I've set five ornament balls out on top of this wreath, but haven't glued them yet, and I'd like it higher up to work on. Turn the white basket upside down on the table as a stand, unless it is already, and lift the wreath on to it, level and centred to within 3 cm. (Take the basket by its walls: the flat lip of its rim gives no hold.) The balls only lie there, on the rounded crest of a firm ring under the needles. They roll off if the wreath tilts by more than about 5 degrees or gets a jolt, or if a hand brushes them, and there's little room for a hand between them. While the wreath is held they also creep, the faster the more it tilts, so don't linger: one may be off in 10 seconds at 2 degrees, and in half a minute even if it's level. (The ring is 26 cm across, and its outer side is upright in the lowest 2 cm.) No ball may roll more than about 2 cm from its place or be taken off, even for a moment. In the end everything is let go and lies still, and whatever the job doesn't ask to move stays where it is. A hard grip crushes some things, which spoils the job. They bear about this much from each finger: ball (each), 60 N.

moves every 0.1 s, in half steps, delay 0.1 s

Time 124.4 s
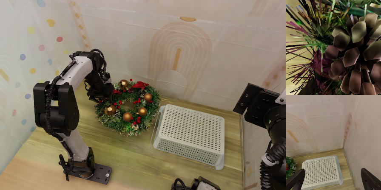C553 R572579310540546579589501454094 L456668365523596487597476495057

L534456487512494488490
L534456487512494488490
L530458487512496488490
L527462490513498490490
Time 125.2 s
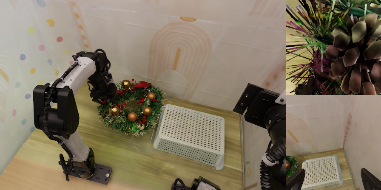C553 R572579310540546579589501454094 L460666363522597487597477500057

L514464496515500492490
L514466498515502492490
L512466498515502492490
L512470498515502492490
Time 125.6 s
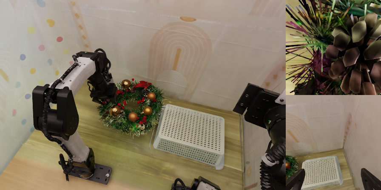C553 R572579310540546579589501454094 L460665362523597488597477500057

L510478501511502492490
L510490502505502493490
L509498505
L507502505
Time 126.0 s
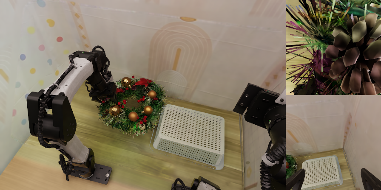C553 R572579310540546579589501454094 L461661362525597493597475499057

L503502506
L503502506
L501502506
L501502506
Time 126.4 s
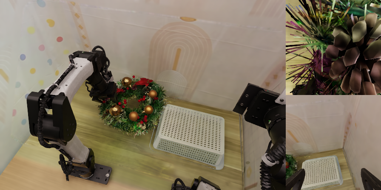C553 R572579310540546579589501454094 L462661362526596493597474498057

L501502506
L499502506
L499502506
L501502504
L501502504
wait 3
L498502500498500502490
L498502500499498504490
L500502500499500506490
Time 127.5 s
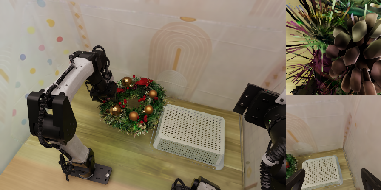C553 R572579310540546579589501454094 L462662362526596493596474498057

L502500500499500508490
L506500499501500508490
L510498501501498508490
L520496499501498506490
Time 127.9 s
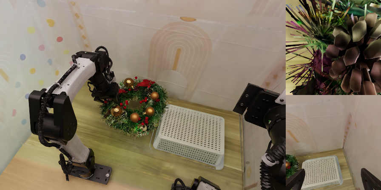C553 R572579310540546579589501454094 L464662361525596492597474495057

L528494500503498506490
L541492502503500506490
L547490503503500504490
L555490504505502503490
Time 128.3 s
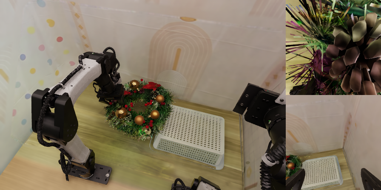C553 R572579310540546579589501454094 L471662359524596490596475491056

L559488503506502501490
L565486502506502501490
L569486504506502501490
L571486504506502501490
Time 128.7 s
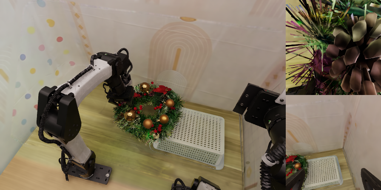C553 R572579310540546579589501454094 L481662357523596487596475484056

L571488504507502503490
L571488504507502503490
L571488504507502503490
L571488502506500501490
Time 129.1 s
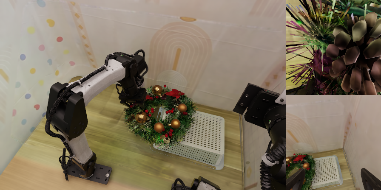C553 R572579310540546579589501454094 L494662355522596485594475477056

L571488502506502501490
L571490502506502501490
L573490501506502501490
L569492502506502501490
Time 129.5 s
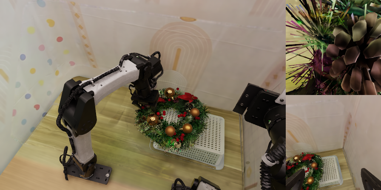C553 R572579310540546579589501454094 L507662352521596484592475471056

L567492502506502501490
L563492503506502501490
L559492501504502501490
L551494501505500503490
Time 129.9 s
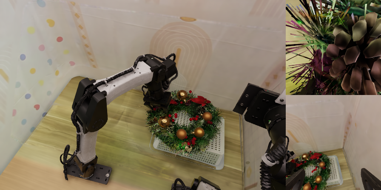C553 R572579310540546579589501454094 L519662351521596483590474465056

L540494500505500503490
L524494500505498503490
L519492503505496503490
L517492506505496503490
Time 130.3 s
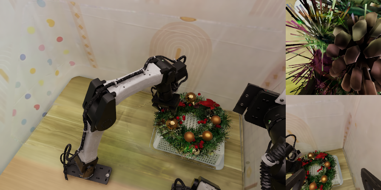C553 R572579310540546579589501454094 L527663349521596482588474461056

L517492508505496503490
L515494508505496503490
L513494506505496503490
L511492506505496503490
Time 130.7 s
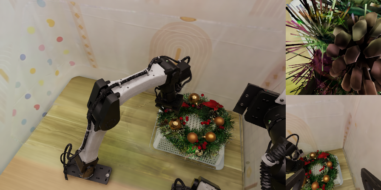C553 R572579310540546579589501454094 L530663349521596482588474460056

L509492507507496503490
L509492509507496503490
L505492509507496503490
L504492512507496503490
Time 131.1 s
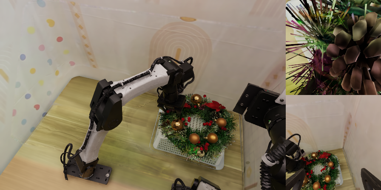C553 R572579310540546579589501454094 L532663348520596482587474459056

L499492510507494503490
L498492510507494503490
L498492510507494503490
L498492512507494503490
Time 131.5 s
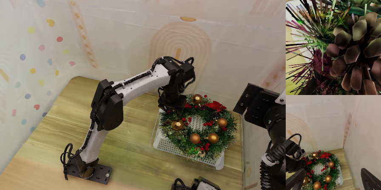C553 R572579310540546579589501454094 L533663348520596482587474459056

L498492510507494503490
L499494508
L499498504
hold
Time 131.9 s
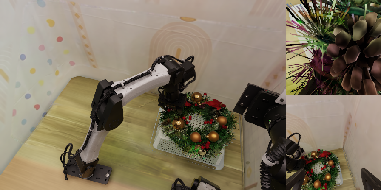C553 R572579310540546579589501454094 L533662350520597485589476460056

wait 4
L502504500
L504510499500502498490
L502516500
L500522498
L500526498498502498490
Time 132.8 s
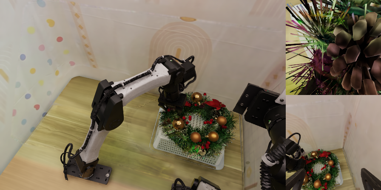C553 R572579310540546579589501454094 L533663350519597485589477461056

L500526498
L500524498498500498490
L500520498
L500516498
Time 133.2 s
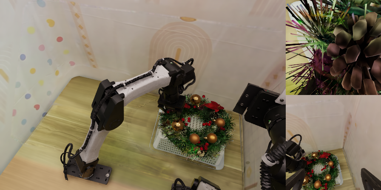C553 R572579310540546579589501454094 L532666350518597484589477461056

L498514498
L493514497
L493512497
L491510497
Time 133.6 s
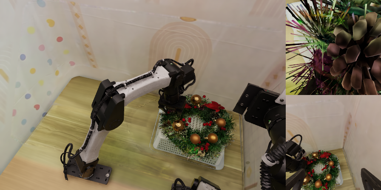C553 R572579310540546579589501454094 L533666350519597484589476461056

L490508498
L490510498
L488506498
L488502500
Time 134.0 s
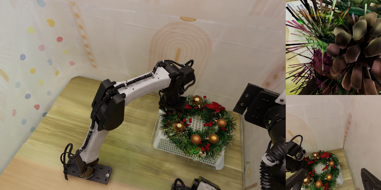C553 R572579310540546579589501454094 L534668349521596483588474461056

L486498500
L486498500
L488498500
L490498499
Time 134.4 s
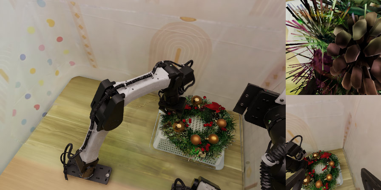C553 R572579310540546579589501454094 L534668349521596483588474461056

L492498499
L492498499
L492498499
L492498499
L492500499
L494500499
L494500499
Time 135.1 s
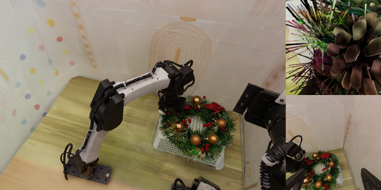C553 R572579310540546579589501454094 L533668349521596483588474461056

L496500501
hold
hold
L498502500498502502506
hold
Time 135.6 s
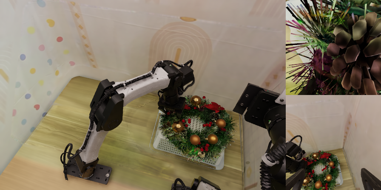C553 R572579310540546579589501454094 L533667349520596483589475461056

L500502500498502502514
hold
L506500501
L514500502499500494492
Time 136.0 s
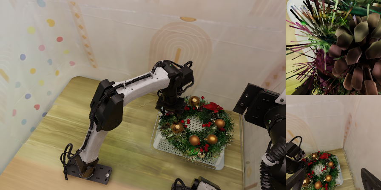C553 R572579310540546579589501454094 L531668348517597483589478460069

L516502502499500494500
L516502502499500494504
L515504504499498494517
L513502504499498494513
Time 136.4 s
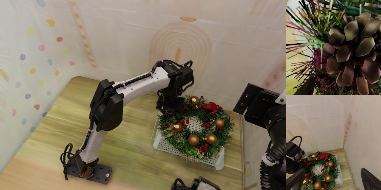C553 R572579310540546579589501454094 L531667348517597483589478460069

L511488506501498494516
L511472506501500494512
L499438504503500491506
L481416497503500491500
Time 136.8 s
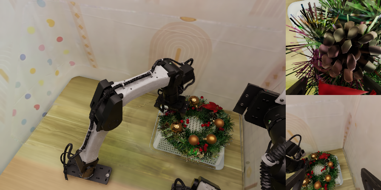C553 R572579310540546579589501454094 L533664350520597485588476459089

L453408483502500488500
L431396474506500483500
L424402467509500478500
L432422464507500479500
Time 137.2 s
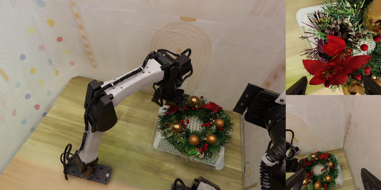C553 R572579310540546579589501454094 L528652349526596489587472459089

L448456465504502483500
L464480477502502488500
L476490485502502488500
L487488492504502487500
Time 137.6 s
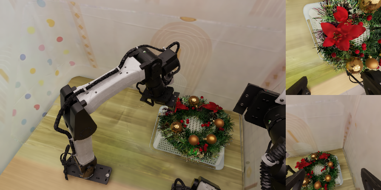C553 R572579310540546579589501454094 L519644344531595491585469458089

L491484493506500485500
L491482491506500485500
L486486490504500485500
L487484492506500485500
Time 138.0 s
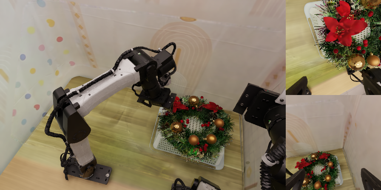C553 R572579310540546579589501454094 L516643343533594492584467458089

L487486492506500485500
L493486495506502487500
L497488496504502487500
L502490500502502490500
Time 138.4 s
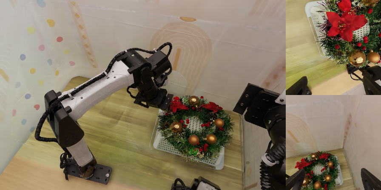C553 R572579310540546579589501454094 L514642341535593494584466457089

L502494500502500490500
L502492500502500490500
L500492500503500491500
L502490500503500491500
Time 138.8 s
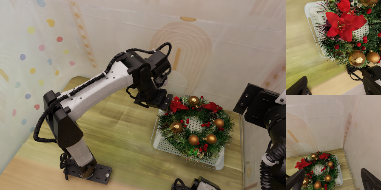C553 R572579310540546579589501454094 L514642341536593494583465457089

L502492500501500494500
hold
hold
hold
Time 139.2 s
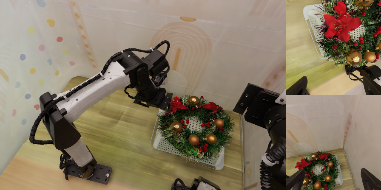C553 R572579310540546579589501454094 L514641341540592495582462457089

hold
hold
hold
hold
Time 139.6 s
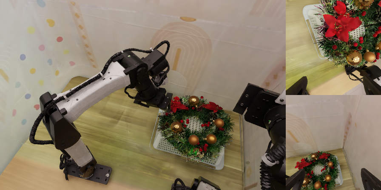C553 R572579310540546579589501454094 L514641341540592495582462457089

hold
hold
hold
hold
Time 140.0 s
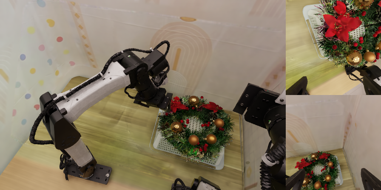C553 R572579310540546579589501454094 L514641341540592495582462457089

hold
hold
hold
hold
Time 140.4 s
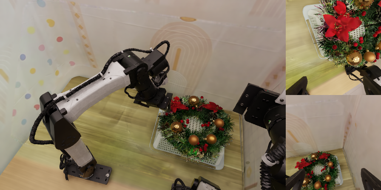C553 R572579310540546579589501454094 L514641341540592495582462457089

done
